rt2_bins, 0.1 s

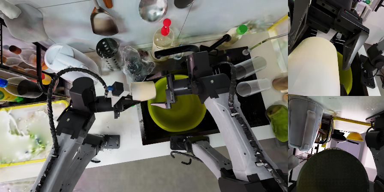R 232 -24 390, -8 92 -39, -97 -17 -19, 92. L 195 31 393, 12 -96 -26, -92 -21 32, 8. Camera 150 -4 873, 13 2 -99, 1 -100 -2

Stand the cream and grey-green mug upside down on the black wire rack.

0 128 129 127 128 128 128 0 128 128 128 128 128 128 255
